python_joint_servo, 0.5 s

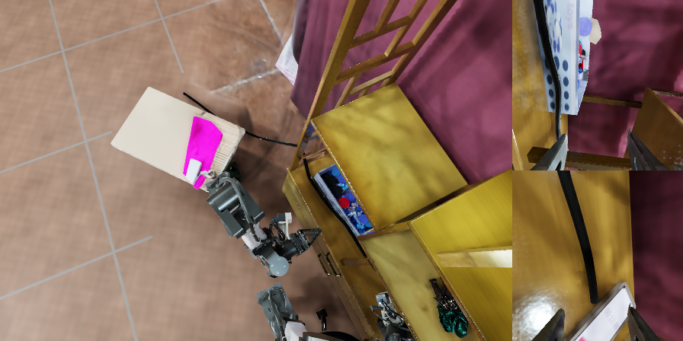R joints -34 95 52 -19 -33 -112, 354 -346 447, 64 24 -73, 77 -13 62, 56. L joints -77 98 22 58 -78 -114, 224 -13 500, 100 3 -6, 6 10 99, 55. Camera 6 -12 1526, 13 26 -96, 90 -44 0
right.servo_j([-0.591, 1.661, 0.903, -0.328, -0.574, -1.963])
right.gripper.move(0.056)
left.servo_j([-1.337, 1.712, 0.376, 1.009, -1.355, -1.984])
left.gripper.move(0.055)

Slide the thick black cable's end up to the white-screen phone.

right.servo_j([-0.697, 1.287, 0.848, -0.639, -0.575, -1.959])
left.gripper.move(0.056)
